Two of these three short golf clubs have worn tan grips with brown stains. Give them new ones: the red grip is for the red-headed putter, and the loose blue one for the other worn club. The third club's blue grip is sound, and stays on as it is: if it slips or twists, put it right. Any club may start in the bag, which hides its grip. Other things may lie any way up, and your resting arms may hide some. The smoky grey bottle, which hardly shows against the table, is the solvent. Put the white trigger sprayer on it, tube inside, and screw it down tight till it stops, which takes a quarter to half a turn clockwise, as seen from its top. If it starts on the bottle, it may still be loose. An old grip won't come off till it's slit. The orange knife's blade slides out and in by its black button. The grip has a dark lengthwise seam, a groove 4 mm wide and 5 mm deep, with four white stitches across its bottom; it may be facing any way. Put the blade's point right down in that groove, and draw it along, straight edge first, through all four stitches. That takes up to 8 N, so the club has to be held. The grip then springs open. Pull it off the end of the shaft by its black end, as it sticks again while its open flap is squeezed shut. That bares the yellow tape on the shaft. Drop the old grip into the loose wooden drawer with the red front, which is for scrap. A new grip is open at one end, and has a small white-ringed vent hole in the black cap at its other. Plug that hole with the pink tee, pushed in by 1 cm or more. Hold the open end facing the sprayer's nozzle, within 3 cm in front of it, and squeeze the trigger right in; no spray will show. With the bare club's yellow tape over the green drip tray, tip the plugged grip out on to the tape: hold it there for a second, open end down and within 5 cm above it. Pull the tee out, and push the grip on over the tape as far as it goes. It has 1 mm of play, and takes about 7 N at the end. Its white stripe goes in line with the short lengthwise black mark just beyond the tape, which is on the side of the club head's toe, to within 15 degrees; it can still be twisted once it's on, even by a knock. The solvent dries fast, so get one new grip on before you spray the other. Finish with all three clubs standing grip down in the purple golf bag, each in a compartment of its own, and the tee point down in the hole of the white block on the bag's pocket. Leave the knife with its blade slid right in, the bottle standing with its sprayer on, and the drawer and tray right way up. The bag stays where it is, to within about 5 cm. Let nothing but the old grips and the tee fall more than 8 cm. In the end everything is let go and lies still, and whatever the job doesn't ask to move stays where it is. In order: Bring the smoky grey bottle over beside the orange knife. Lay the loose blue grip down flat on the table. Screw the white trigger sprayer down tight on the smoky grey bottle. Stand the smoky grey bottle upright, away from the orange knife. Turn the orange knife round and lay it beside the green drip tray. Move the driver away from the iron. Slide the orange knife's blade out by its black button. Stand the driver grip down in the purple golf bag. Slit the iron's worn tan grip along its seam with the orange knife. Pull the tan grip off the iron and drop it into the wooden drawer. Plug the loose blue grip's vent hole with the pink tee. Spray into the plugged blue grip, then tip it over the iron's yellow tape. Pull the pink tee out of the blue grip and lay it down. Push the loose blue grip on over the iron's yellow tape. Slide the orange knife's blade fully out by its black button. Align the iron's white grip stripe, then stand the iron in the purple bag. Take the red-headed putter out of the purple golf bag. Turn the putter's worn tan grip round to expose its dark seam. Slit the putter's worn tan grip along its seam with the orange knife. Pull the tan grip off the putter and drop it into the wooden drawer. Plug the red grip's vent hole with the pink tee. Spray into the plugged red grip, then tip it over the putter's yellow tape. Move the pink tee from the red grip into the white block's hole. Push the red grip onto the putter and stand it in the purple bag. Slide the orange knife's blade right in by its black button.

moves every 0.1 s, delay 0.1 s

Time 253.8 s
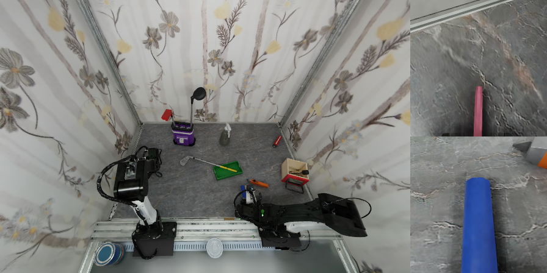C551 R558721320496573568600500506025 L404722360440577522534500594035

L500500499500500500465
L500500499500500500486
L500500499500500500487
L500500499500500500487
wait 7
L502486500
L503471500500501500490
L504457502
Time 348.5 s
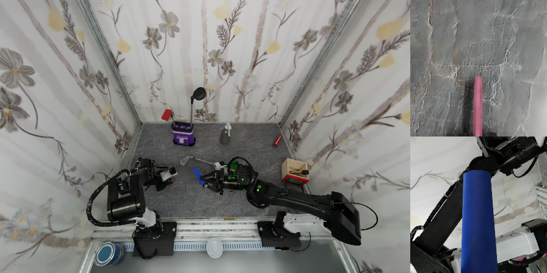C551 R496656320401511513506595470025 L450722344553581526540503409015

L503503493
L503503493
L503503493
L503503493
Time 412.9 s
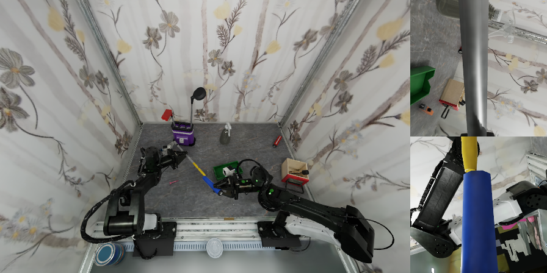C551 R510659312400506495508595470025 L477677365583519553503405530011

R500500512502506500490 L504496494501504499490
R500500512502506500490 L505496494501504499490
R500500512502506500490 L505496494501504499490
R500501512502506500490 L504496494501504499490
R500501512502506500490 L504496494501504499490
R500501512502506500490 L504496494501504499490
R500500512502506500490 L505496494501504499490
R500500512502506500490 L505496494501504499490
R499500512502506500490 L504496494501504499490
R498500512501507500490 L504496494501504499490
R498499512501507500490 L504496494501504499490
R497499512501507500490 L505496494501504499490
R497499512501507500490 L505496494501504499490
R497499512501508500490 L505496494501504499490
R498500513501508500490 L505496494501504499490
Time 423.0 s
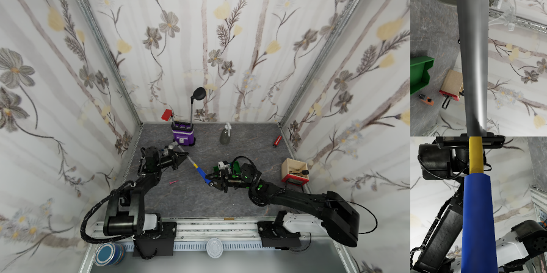C551 R501663325401509511505596471025 L478676363586517548503404529011

R491504511 L499500503
R495502506 L499500503
R495501505
R494501506
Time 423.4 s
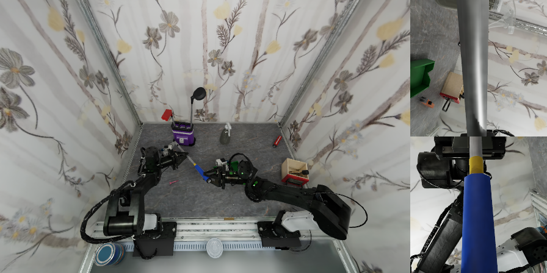C551 R499664329401508510505596472025 L478676364585518549503404529011

R493502507
R493502507
R494502506
R494502506
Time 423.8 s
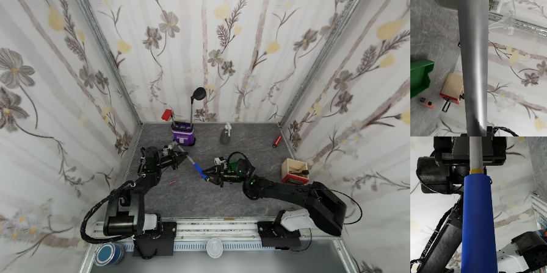C551 R497665331401508510505596472025 L478676364585518549503404528011

R495502505
R495502503 L502501498
R496502501 L503501496
R497502501 L503501495
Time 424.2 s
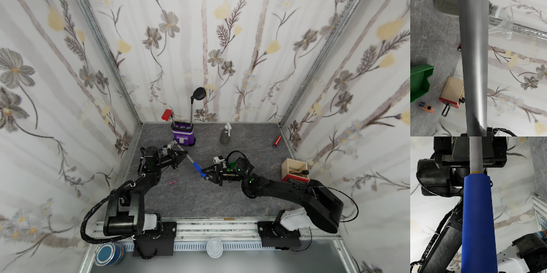C551 R497665332401508510505596472025 L477676365584518551503404528011

R497502501 L503501495499503499490
R497502501 L504501495499503499490
R497502501 L504501495499503499490
R497502501 L503501495499503499490
R497502501 L503501495499503499490
R497502501 L504501495499503499490
R497502500 L504501495499503499490
R497502500 L504501495499503499490
R497502501 L504501495499503499490
R497502500 L504501495499503499490
R499501500 L502500497499501499490
R500500500500500500490 L500500500500500500490
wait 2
R500500500500500500540
R500500500500500500540
R500501499500499500540
R497502490499495499510 L493501505499496500490
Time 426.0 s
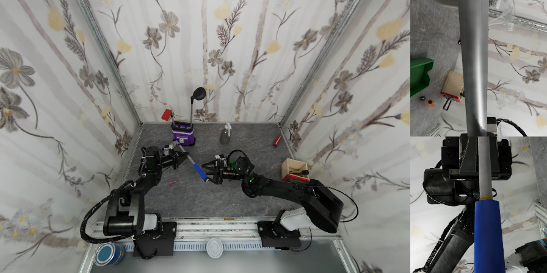C551 R498664336401507515502596473067 L479675363587517547504404527011

R497504487499494499505 L491501507499494501490
R497504487499494499500 L493501507499495501490
R497505487499494499500 L493502506499495501490
R497505487499494499500 L493502507499495500490
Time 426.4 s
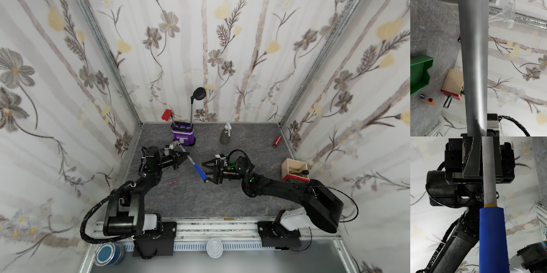C551 R497664336401506515502596473071 L480675363587517547504404526011

R497505487499494499500 L493502507499495500490
R497505487499494499500 L493502507499495500490
R497506487498494499500 L493502507499495500490
R498506490499495499500 L493502507499495500490
R513506490499496498500 L493502507498495500490
R528505490499496497500 L493502506498495500490
R538505487499496497500 L494503506498495500490
R537512496499499493500 L495503505498496500490
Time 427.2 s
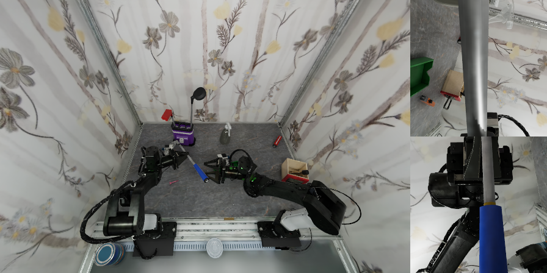C551 R504663337402506518501597475071 L479675363586517548504404526011

R530522504499502488500 L495503505498496500490
R517527501497500488500 L495502505498496500490
R508525493496497490500 L495502505498496500490
R502516487496495494500 L495502505498496500490
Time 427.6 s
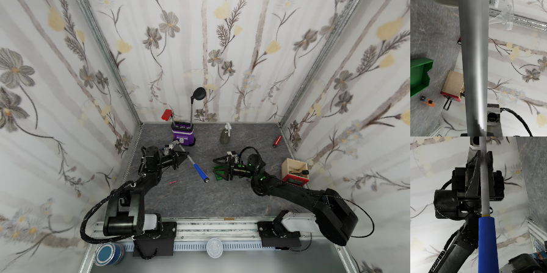C551 R511666342404513524507597476071 L479675364586517548504404526011

R501510487497495497500 L497488504503494503490
R500507487497495498500 L499473503509492506490
R500506487498495498500 L500472502509493506490
R506514498498499493500 L501465499512493508490
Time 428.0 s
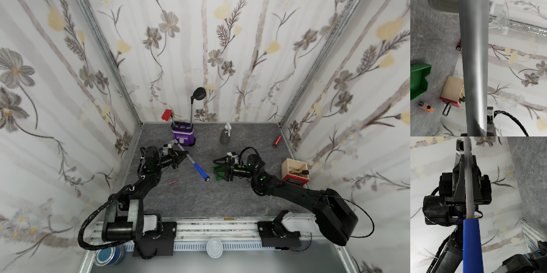C551 R511667342404515524509596475071 L478669364583516553506402520011

R513522510499503487500 L502466497511493509490
R513521511499504487500 L502476497508493508490
R517524514499505485500 L500471495510493509490
R519529514499506482500 L499471494510491509490
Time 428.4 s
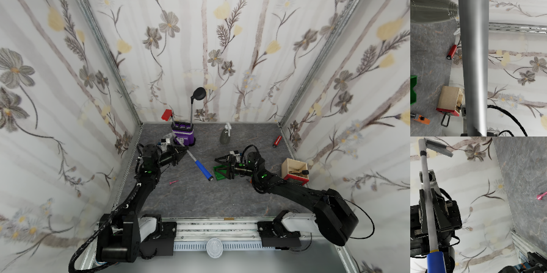C551 R515671347408523530516596476071 L480658362580514558512401507011

R518528511498505484500 L498476495508492508490
R521531511497505482500 L497470497511491509490
R525535511496504479500 L495467500512490510490
R521531507496503482500 L496475501509491508490
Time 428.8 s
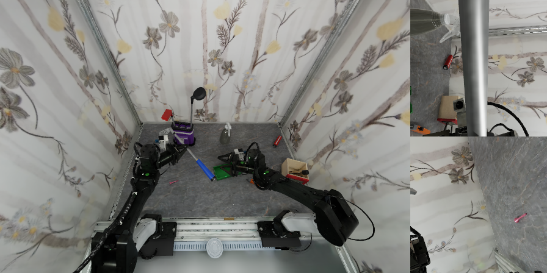C551 R522676354416537539529592475071 L480648359575512565519402497011

R525532505495502480500 L494469504511490509490
R529534502494502479500 L493467508512489510490
R525529500494501482500 L494473509509491508490
R528530497493501481500 L493469512511490509490
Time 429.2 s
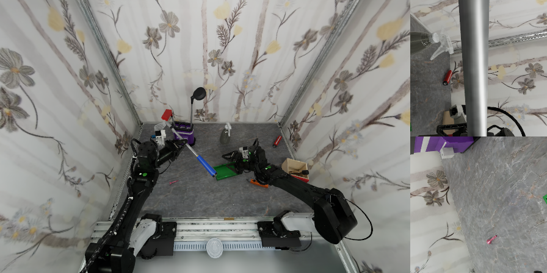C551 R531682360427551546543586472071 L479637360570509571527405486011

R530532494492500479500 L493468516511489509490
R527528494492500482500 L494472516510490509490
R530528492491499481460 L493469518511489509490
R533529488490498480460 L492468519511488510490
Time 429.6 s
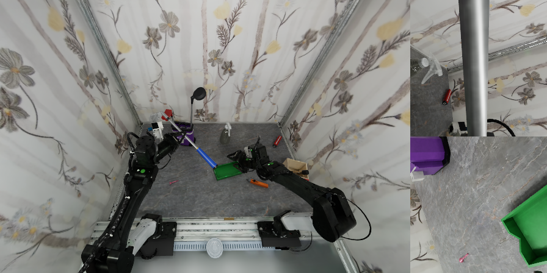C551 R539688362438564546556577468053 L478627363564505577534409477011

R529525487490498482460 L493473517509489509490
R532525483489497481476 L492468516510488509490
R534525480487496480485 L491466516511487510490
R530522480487496483500 L492472515509489509490
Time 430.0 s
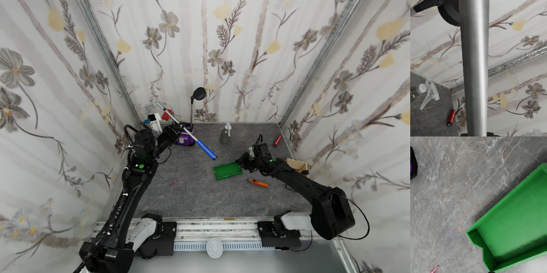C551 R550692362452576544568564464007 L477616367557501582543414471011

R533521476486496482500 L491469515509488509490
R535521471484495481500 L490468514509486510490
R530518472485495484500 L492472513508488508490
R532517469483494484500 L490469511509487509490
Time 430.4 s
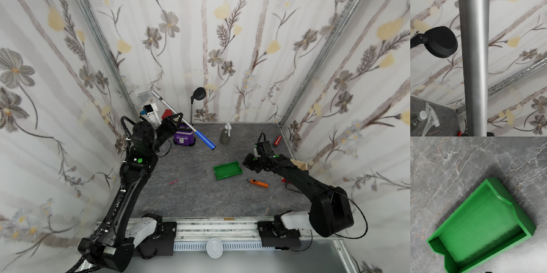C551 R560696360466586538578548461007 L475605370549495587552421466011

R534516465482493483500 L488467512509485509490
R529513467483493486500 L490473511507487508490
R530511462481492486500 L489469509508486509490
R532509458479491485500 L487468509508484510490
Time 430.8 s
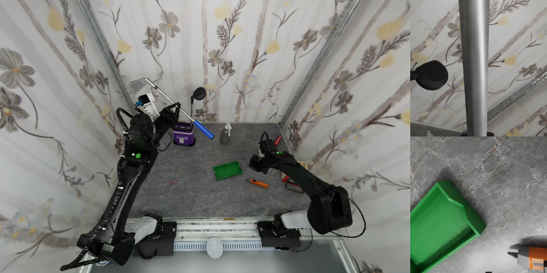C551 R570698356478593529586532460007 L473594372541489591560428465011

R527508461481493488500 L490474509506486509490
R521506463482493491500 L488472507507485509490
R516505465483494493500 L486471506507483509490
R510504469485495495500 L488477507505486508490
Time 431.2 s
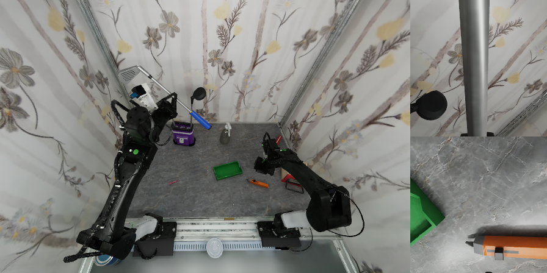C551 R578698351488598518591518462007 L470583373531483594569437466011

R508503471486496496500 L487473505505484508490
R508503471487496497500 L485471503505483509490
R506503474488497498500 L488479504503485508490
R505503475488497498500 L485478502503483508490
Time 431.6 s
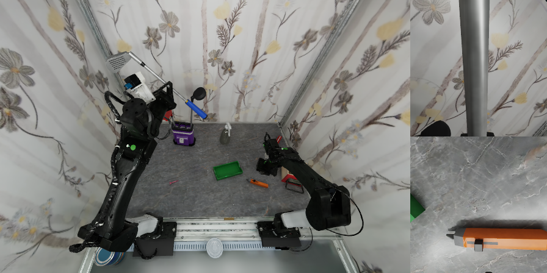C551 R581698348492599513592512463007 L467570372521475595577444469011

R504502476489497499500 L483477501503481509490
R503502478490498499500 L488484504501485507490
R502502478490499500500 L485483502501483508490
R501502478490499500500 L483483502500481508490
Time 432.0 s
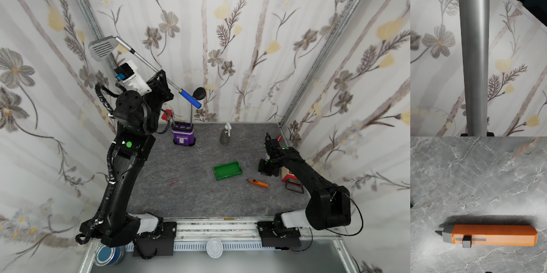C551 R583698347495599511593509465007 L463561370508470595583450477011

R501501479490499500500 L485486507498479509490
R500501480490499500500 L485492513496478509490
R499502481491499501500 L490510527492478510490
R498503481491499501500 L494524540488478510490
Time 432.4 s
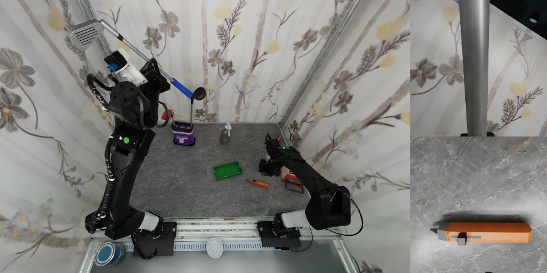C551 R583698347496599509594507465007 L458552370493465594589455490011

R498503481491499501500 L501537548485480510490
R498503481491500501500 L504541550485483509490
R498503481491500501500 L504541546486485508490
R498503481492500501500 L503538540488486507490
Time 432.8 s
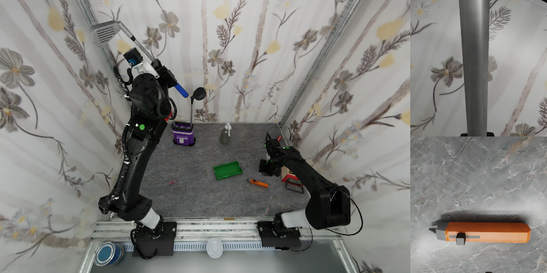C551 R584698346496600509594507466007 L459562384479476595592462510011

R497503481492500502500 L502534537490486506490
R497503481492500502500 L503532535491487506490
R497503481492500502500 L503533535491487506490
R497503481492500502500 L504535534491487506490
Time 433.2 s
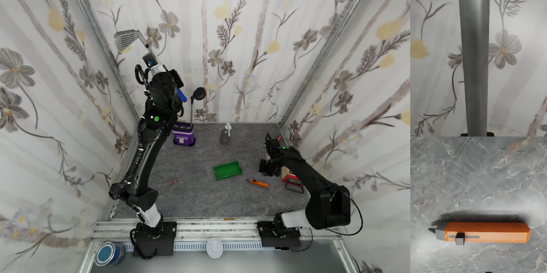C551 R584698346496600509594507466007 L460572396469484594592469525011

R497503481492500502500 L504535533491487506490
R497502483492500502500 L504536531491487506490
R497502486494500501500 L503537530491487506490
R498502490495500501500 L503538528491487506490
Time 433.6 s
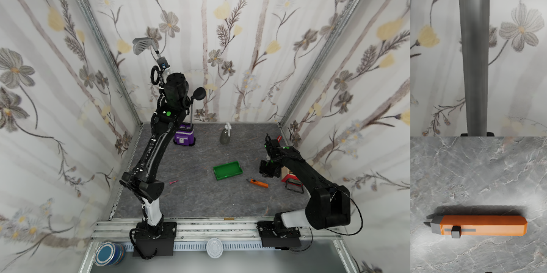C551 R584698344496600504594505465007 L461583406460490591590477537011

R498502493497500501500 L502539527491487506490
R498502494 L503540526491487506490
R497502495 L503541525491487507490
R497502495 L503542524491487507490
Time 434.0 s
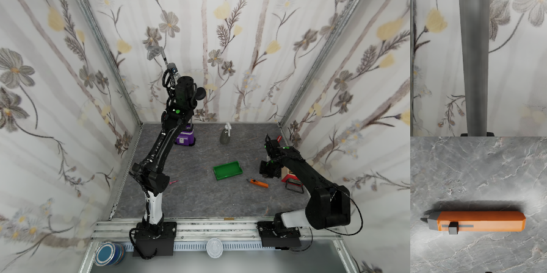C551 R584698343496600504594505465007 L461594414451495587587486548011

R497501495 L502544523491487507490
R497502495 L502542520491488507490
R497502495 L502531513493490505490
R497502495 L501527510494491504490
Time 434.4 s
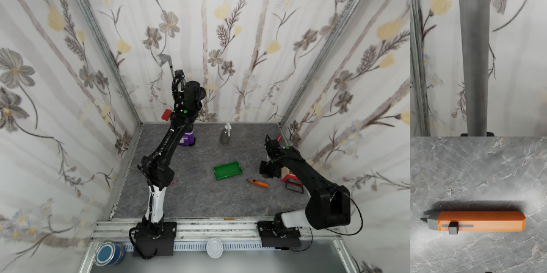C551 R584698343496600504594505465007 L462607421443499582582497557011

R497502495 L501523507495492504490
R497502495 L501524506495492504490
R498502495 L502525507495493504490
R499502496 L503527508495494504490
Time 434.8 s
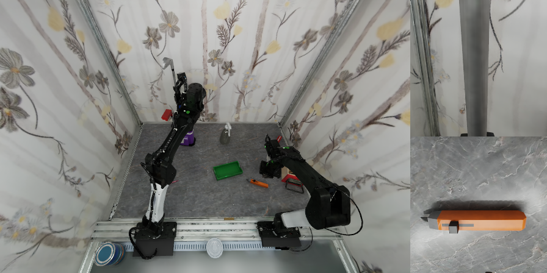C551 R584698343496600503594505465007 L461610422438499579579499562011

R500501497 L504525507495495503490
R500501498 L504525505495496503490
R499501498 L504526505494497503490
R499501498 L504527504494498503490
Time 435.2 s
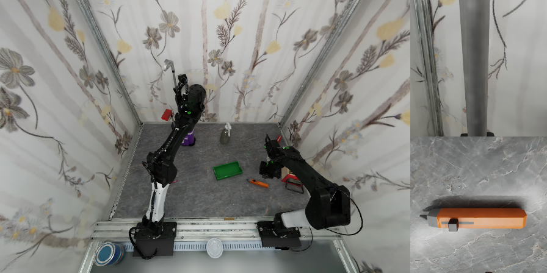C551 R584698342495600502594505465007 L461613423437498577577500563011

L504525503495498503490
L503523502496498502490
L502514499497498501490
L501507497
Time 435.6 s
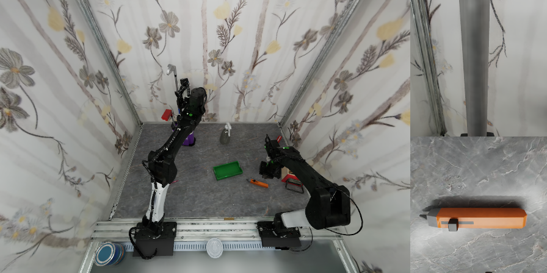C551 R584699342495600502594505465007 L462619425437500577577504563011

L501504497
L501504497
L501504497
L501504497
L501504497
L501504497
L501504498
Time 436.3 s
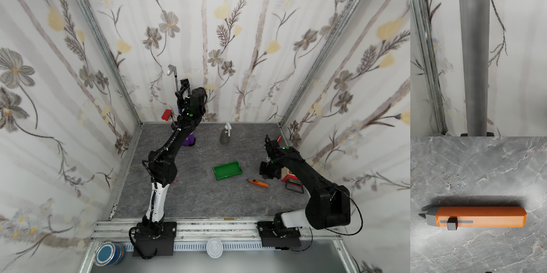C551 R584699342495600502594505465007 L462619424436500577577504564011

L500504499
L499504499
L500504500
L500504500
L500504500
L500504500
L500504500
L500504500
L500504500
L509505494496505499490
L518506487493511498490
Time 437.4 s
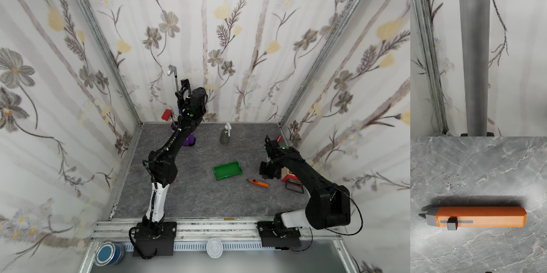C551 R584699342495600502594505465007 L462620424436501576576504564011

L525507479491516496490
L526501473491519494490
L523498468491519491490
L520502467490518490490
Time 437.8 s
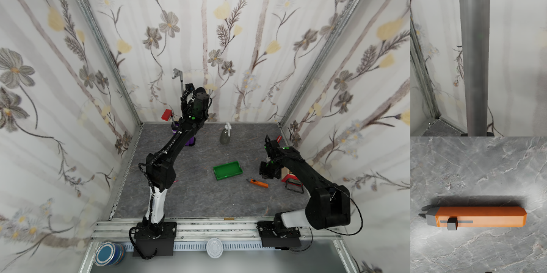C551 R584699342495600502594505465007 L471623417449511585586507551011

L519512465487517489490
L519521464485516490490
L518529462483515490490
L515531460482513489490
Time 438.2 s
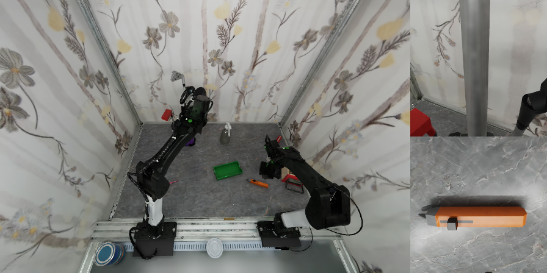C551 R584699342495600502594505465007 L477627406465526590593503536011

L509523470486509491490
L506523470487507491490
L505525467486506491490
L504524470487505493490
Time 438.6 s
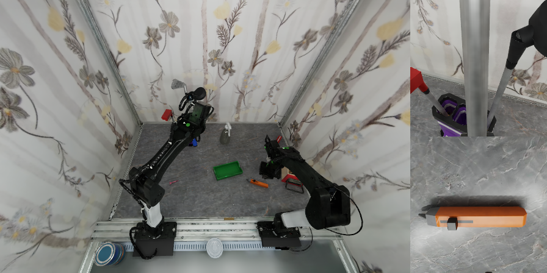C551 R584699342495600502594505465007 L480634397475542587596500527011

L504523467487504492490
L502524464486503491490
L500523467487502493490
L499523464486502493490
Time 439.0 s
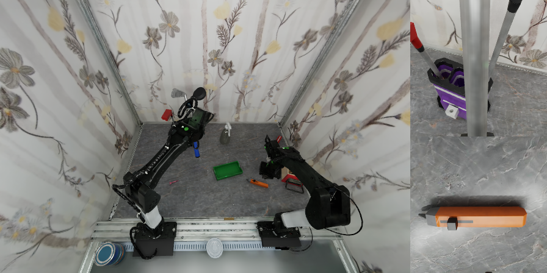C551 R584699342495600502594505465007 L481641387482555582597496524011

L498525462486501492490
L497524464486501493490
L495523461485500493490
L495523460485499494490
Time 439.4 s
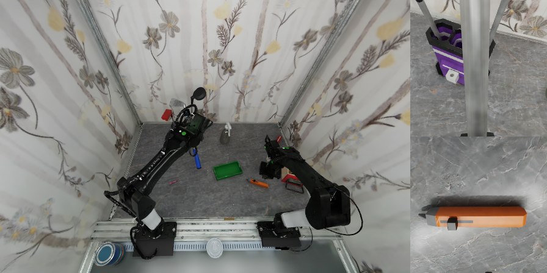C551 R584699342495600502594505465007 L481648377488566574597492523011

L494523462486498495490
L492527461484497496490
L488529462482496496490
L488525469484497497490
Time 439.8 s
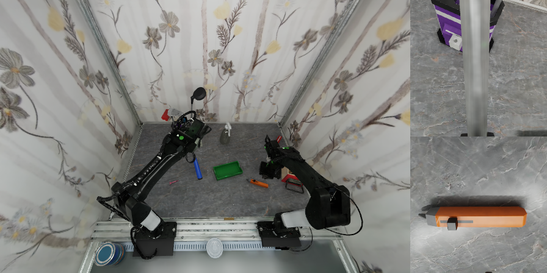C551 R584699342495600502594505465007 L480655367491577564596490526011

L485530472483496499490
L481534474481495500490
L476541478479494501490
L471544482477492502490
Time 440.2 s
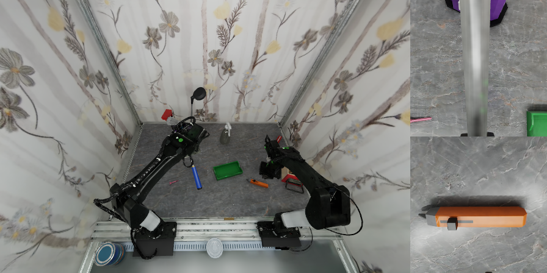C551 R584699342495600502594505465007 L477664360491586550595493530011

L477533487482494502490
R498514501 L481531490483495502490
R495529502 L482534490483496502490
R494540503500499501500 L479538490481496503490
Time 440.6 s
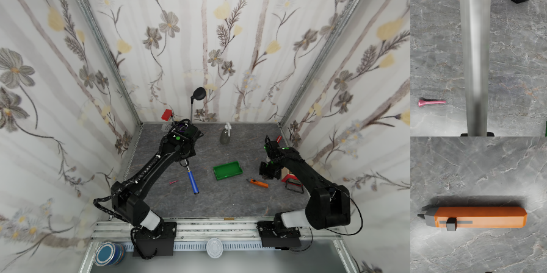C551 R583702341495600501593505465007 L472671358489592538593496536011

R493536507 L475543488478495502490
R494529512 L475544487476495501490
R495520513504500501500 L476544488476494499490
R496515511503500501500 L479541489476494497490
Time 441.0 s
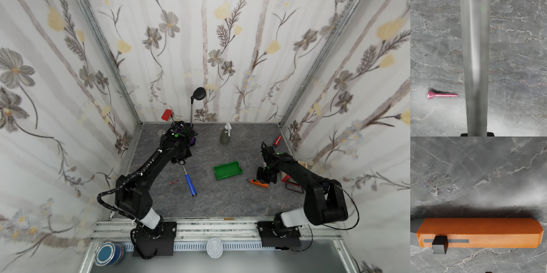C551 R582711340495600500594505465007 L465681358488597521590501544011

R497513508 L484537495478494493490
R497512506 L488534499479494490490
R497513504 L492529506483494487490
R498512503 L497521511487494486490
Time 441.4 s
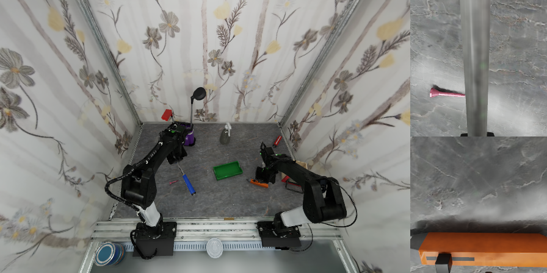C551 R582714342495600502594506465007 L460692360495600503586502551011

R498511502 L500514512491495487490
R498510503 L501510511493496489490
R498510502 L500509508493497491490
R498510502 L499509505493498492490
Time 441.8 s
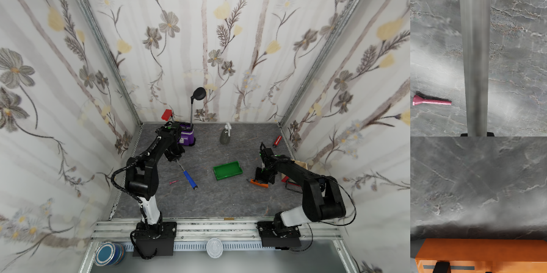C551 R582715342494600502594506465007 L460695365506600500582495557011

R498509501 L498508504494498493490
R498509502 L498508502494499494490
R498510502 L498507502494499494490
R498511501 L498507502494498494490
